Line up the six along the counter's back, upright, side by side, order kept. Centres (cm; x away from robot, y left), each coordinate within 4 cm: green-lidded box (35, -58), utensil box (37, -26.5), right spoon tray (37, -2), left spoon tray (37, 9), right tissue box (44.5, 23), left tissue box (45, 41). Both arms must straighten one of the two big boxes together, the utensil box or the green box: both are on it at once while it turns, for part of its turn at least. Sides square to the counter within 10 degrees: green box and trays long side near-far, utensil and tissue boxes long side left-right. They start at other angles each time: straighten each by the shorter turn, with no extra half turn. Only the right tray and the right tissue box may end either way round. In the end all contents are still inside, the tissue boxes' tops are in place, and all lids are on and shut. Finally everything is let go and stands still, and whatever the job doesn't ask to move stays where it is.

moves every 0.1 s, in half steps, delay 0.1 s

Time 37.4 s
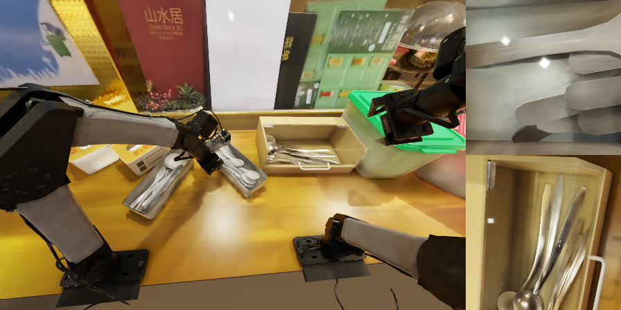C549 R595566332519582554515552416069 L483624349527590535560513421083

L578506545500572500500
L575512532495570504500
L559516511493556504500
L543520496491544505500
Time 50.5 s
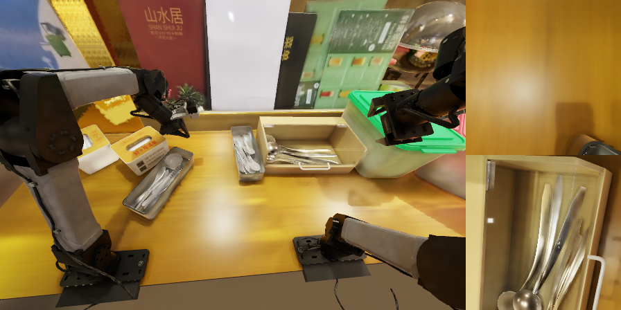C549 R595566332519582554515552416069 L455604359551586506512499401000

L369476349493516532500
L373492351496518527500
L377508350496520524500
L388526357497520518500
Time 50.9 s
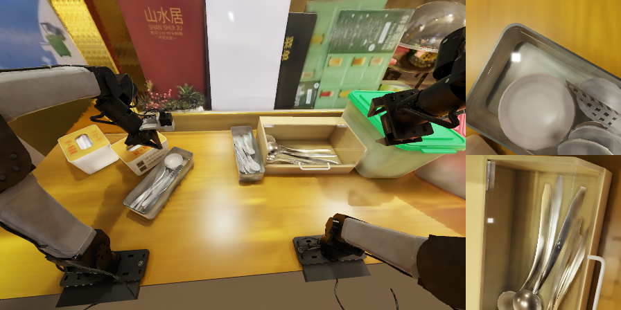C549 R595566332519582554515552416069 L435602340540592504511500401000

L399536368497522515500
L422542388499524511500
L437544404501524507500
L455536426502522506500
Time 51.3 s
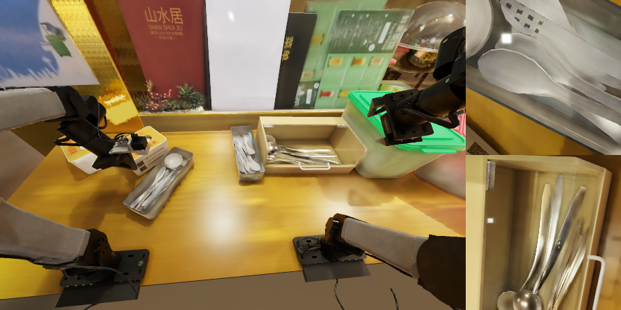C549 R595566332519582554515552416069 L419608323535594502507499400000

L464530444505520503500
L479514465507516505500
L490504475504514505500
L496496480504512505500
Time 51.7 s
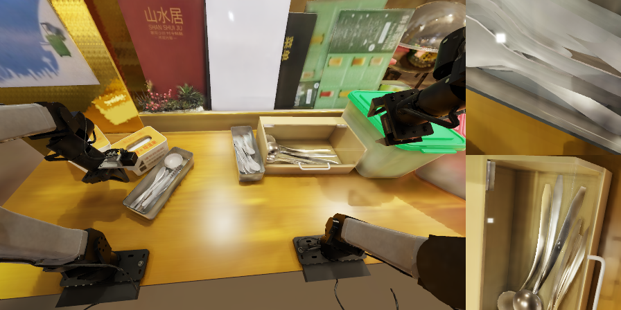C549 R595566332519582554515552416069 L414614317535594501501500400000

L499494480501508504500
L498494478499506506500
L499494477498506504500
L501494479
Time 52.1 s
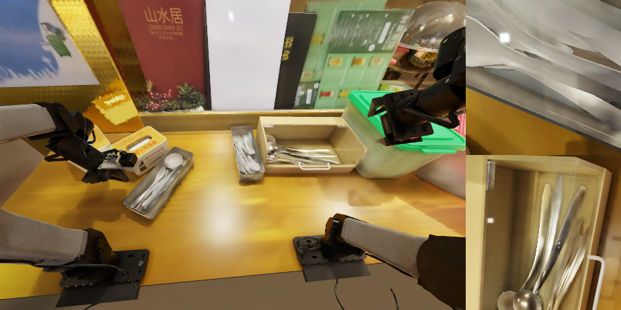C549 R595566332519582554515552416070 L414614317534594502499503400000

L500498482
L502500483494502499500
L503500485493500498500
L503500487
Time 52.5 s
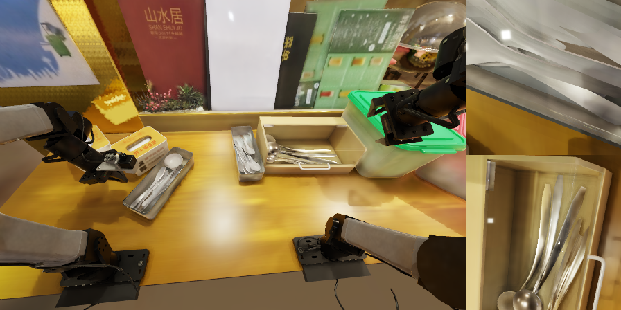C549 R595566332519582554515552416070 L413613316533594502497503400000

L502498493
L502500496
hold
hold
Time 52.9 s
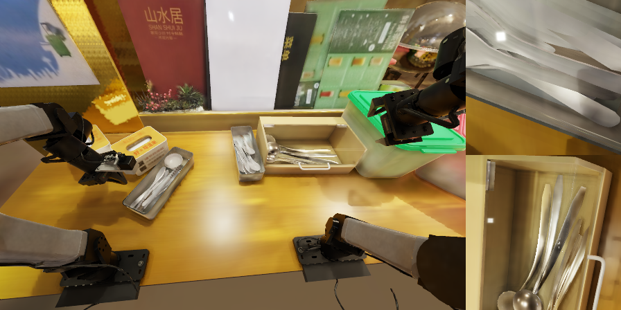C549 R595566332519582554515552416070 L414613314534594500497501400000

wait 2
L489510509500494503500
L477520516501492504500
L478540521498492504500
L480558526
L494566528498500501500
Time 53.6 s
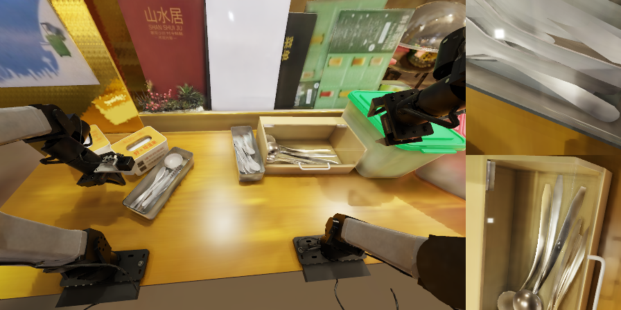C549 R595566332519582554515552416070 L412616314534594498499499400000

L502564527502500499500
L516548523
L527536517504500499500
L539522507504496499500
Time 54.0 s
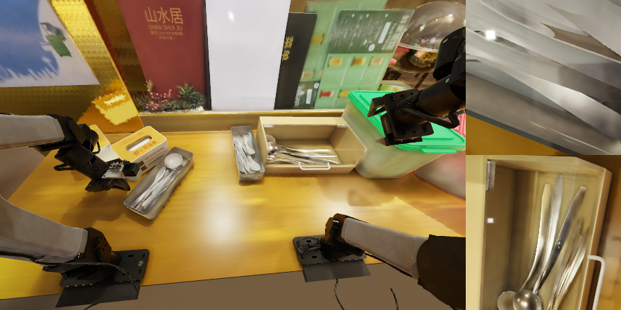C549 R595566332519582554515552416070 L413623314534594496500496400000

L544514503504490499500
L551506492505478496500
L554500487503470495500
L567498487506458495500
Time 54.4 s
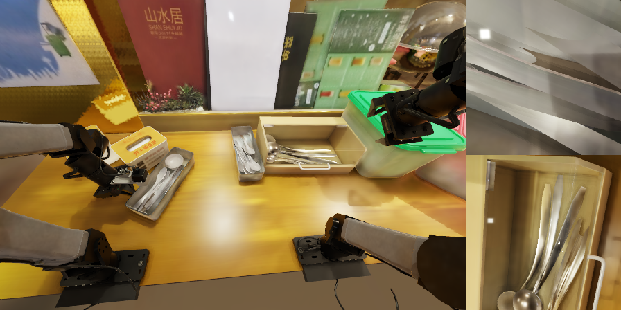C549 R595566332519582554515552416070 L419626310533594495503494400000

L576496492509450495500
L582496500509444495500
L582494508511440494500
L566494521509446492500
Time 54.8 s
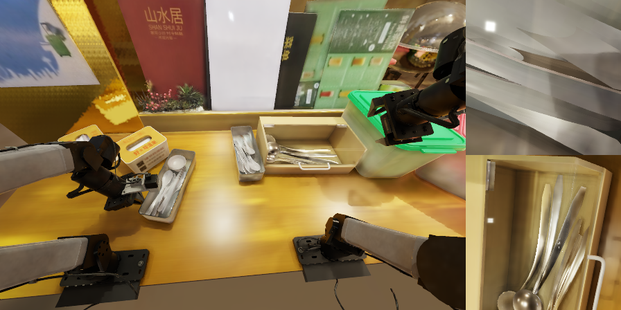C549 R595566332519582554515552416070 L429626303532595503521496402000

L548494528509454492500
L526494535508466494500
L516494536509478495500
L499494537512488495500
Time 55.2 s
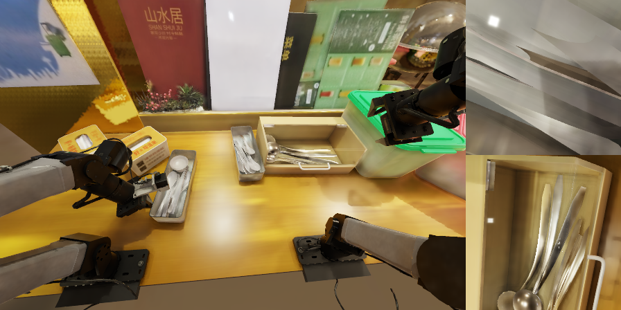C549 R595566332519582554515552416070 L436626301531595508539494408000

L484492534513496497500
L472488536516508497500
L466482538517520496500
L467470542519534495540
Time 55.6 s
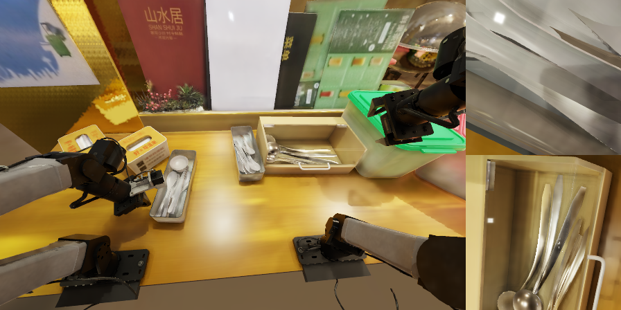C549 R595566332519582554515552416070 L432626303530595510543496410000

L471458547521542494540
L483444561522550492540
L494438565522554492540
L515440568521552491540
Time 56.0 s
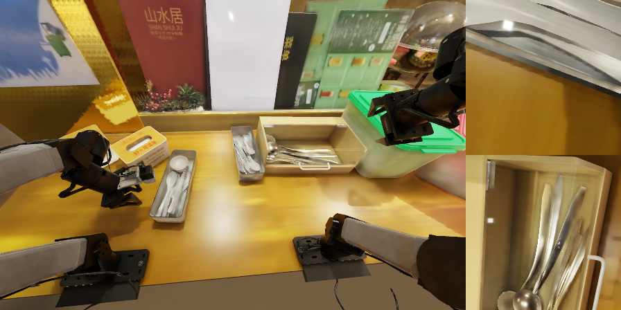C549 R595566332519582554515552416070 L425621309532594511529501404056

L530444566519546492523
L544458554516534492506
L555470548514526491500
L545482533508516491500
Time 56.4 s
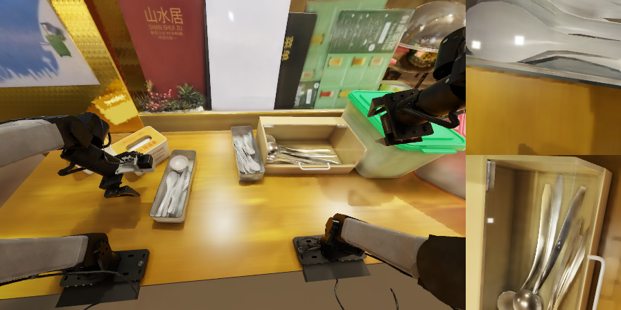C549 R595566332519582554515552416070 L428614317536593511509509401088

L530488530506510492500
L518488529506504492500
L516488529508504494500
L516486529508504494500
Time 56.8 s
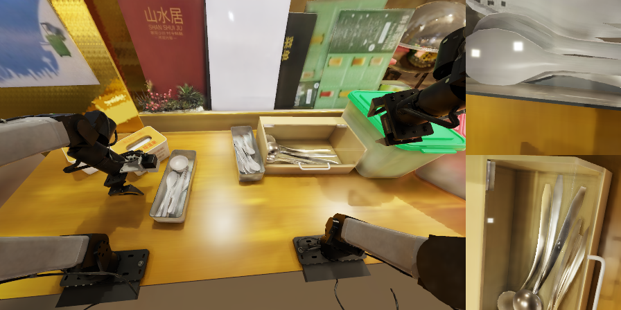C549 R595566332519582554515552416070 L429614317536593510506508401088

L516488529508504494500
L515490524508502494500
L511494517506502495500
L506496513506500498500
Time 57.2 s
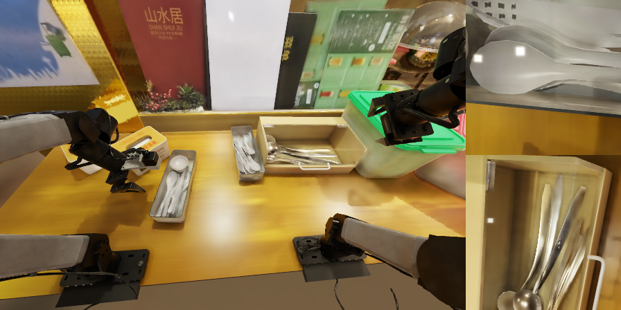C549 R595566332519582554515552416070 L431612319539591511505509401088

L502498512
L500498510
L499500506
hold
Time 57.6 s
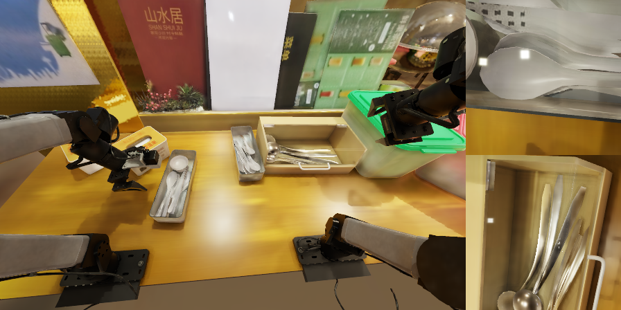C549 R595566332519582554515552416070 L431612320539591512505511401088

hold
hold
hold
L495514497506506508500
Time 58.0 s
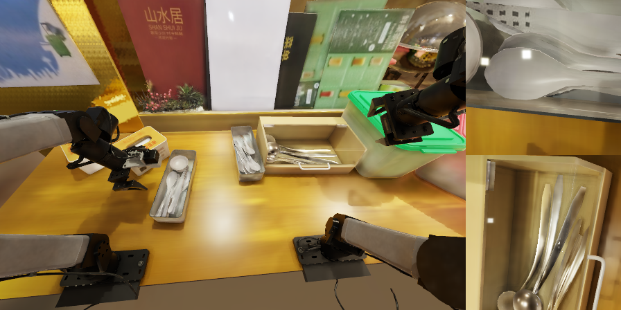C549 R595566332519582554515552416070 L431612320539591513505512401088

L491526495514514514500
L495544491515518516500
L497558487513518515500
L496558495505514506500
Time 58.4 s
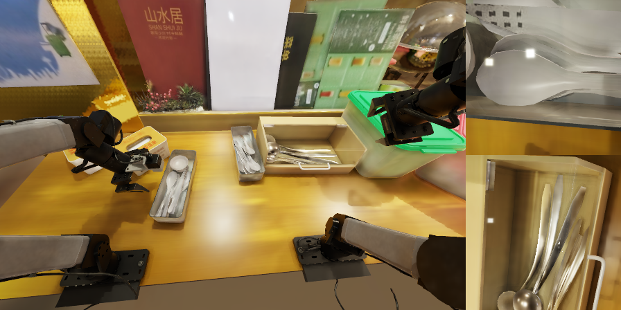C549 R595566332519582554515552416070 L432616320538591514501515401088

L495556504500508497500
L507548505491504489500
L520540499485500481500
L535524495489498483500
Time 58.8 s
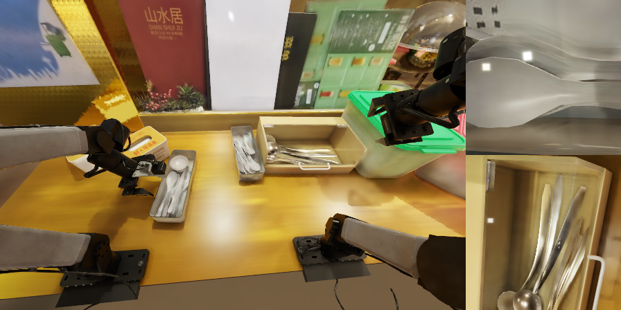C549 R595566332519582554515552416070 L434624320541591509497512401088

L546512493495498488500
L557502494500498490500
L566500490498498491500
L573498492498494491500
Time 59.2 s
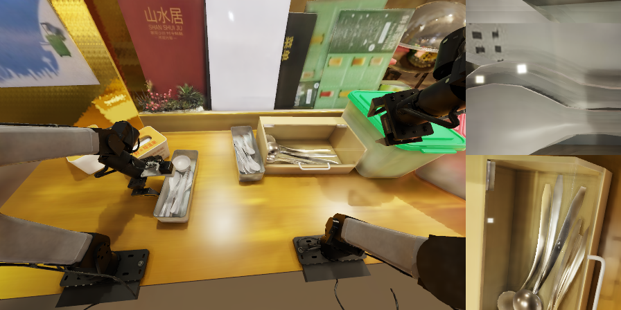C549 R595566332519582554515552416070 L440625321545589508496511401088

L577498493499492493500
L580496497502490493500
L578496501503490495500
L575496506505488496500
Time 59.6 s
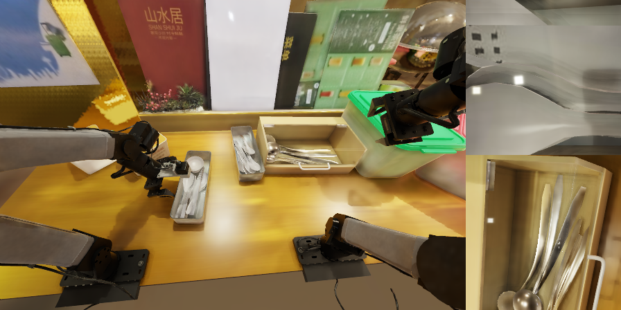C549 R595566332519582554515552416070 L454625320547588506496509401088

L573496510506488498500
L568496514506488498500
L566498518506488498500
L550496523506488498500
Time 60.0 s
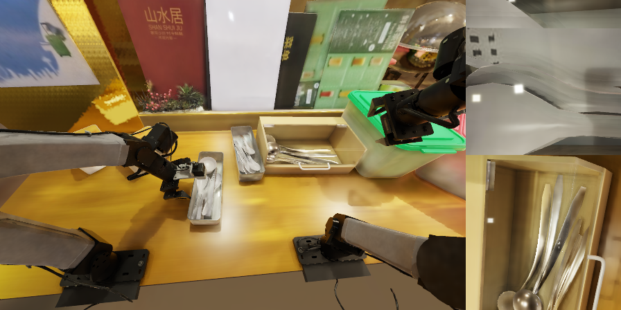C549 R595566332519582554515552416070 L466624318548587507497509400088

L536494528509490498500
L517492527509492498500
L509492526510494500500
L496502517507494505500
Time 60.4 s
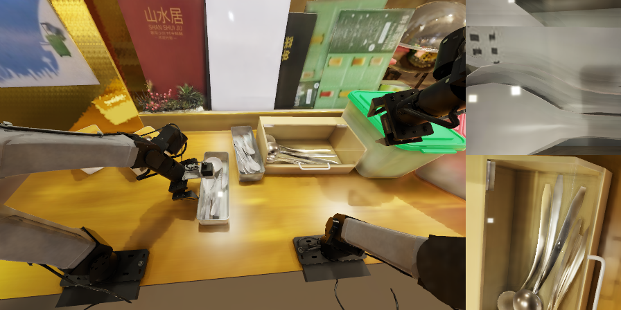C549 R595566332519582554515552416070 L471625318548587507500508400088

L484512506503494510500
L470510504503494510500
L456510503502492512500
L441504494498484520500
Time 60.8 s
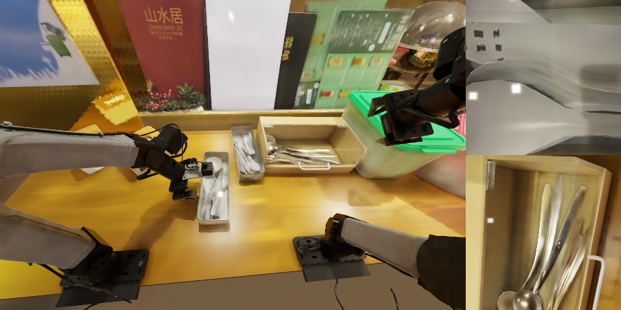C549 R595566332519582554515552416070 L471625319548588508501508400088

L429498483494476528500
L422488468492466535468
L418480456490458539468
L423474434491446543484
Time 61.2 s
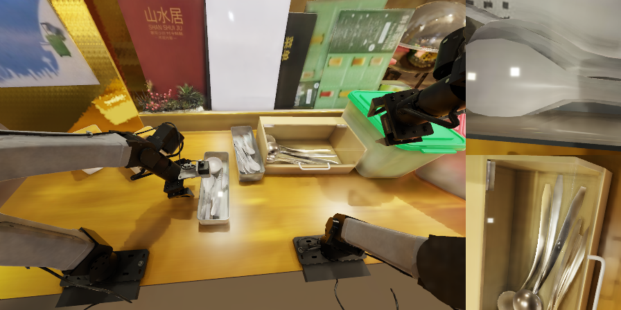C549 R595566332519582554515552416070 L464622317538592511513507401057

L429472411494436546500
L446474399501430543500
L452484400507424541500
L459500412515424534500
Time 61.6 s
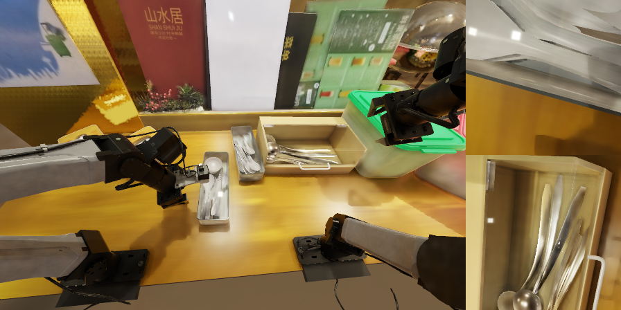C549 R595566332519582554515552416070 L465615302523596517533509406057

L466508427521424529500
L477510447532422520500
L490510459541422513500
L509514470552420504500
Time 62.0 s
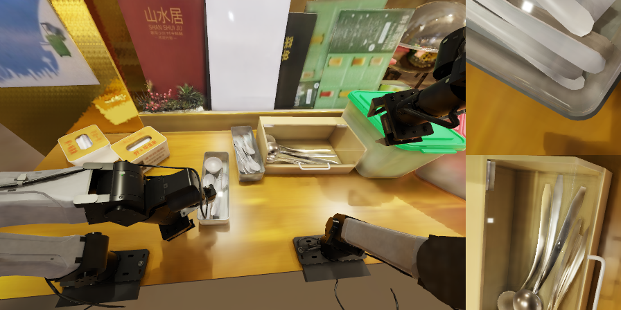C549 R595566332519582554515552416070 L467616288510596525551517416057

L528510480562418493500
L543504499572418477500
L550500513577420468500
L544500531578424459500
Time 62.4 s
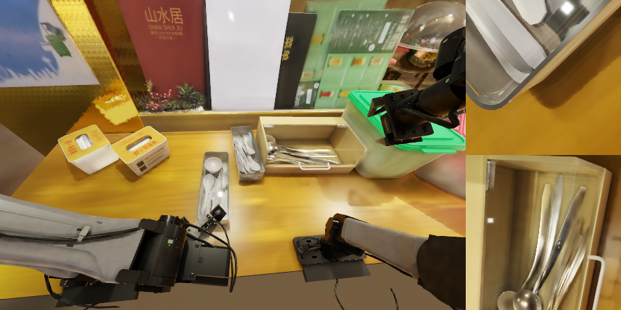C549 R595566332519582554515552416070 L475623278497589545573533440057

L543498543578428454500
L531494557575434449500
L525492565573440448500
L510482572563456456500
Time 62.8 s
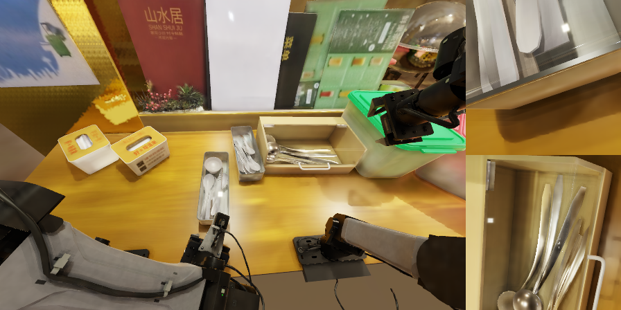C549 R595566332519582554515552416070 L484628279492574567594528480057

L502476576553468467500
L496470583540484480500
L495472589531492490500
L492474594527498498500
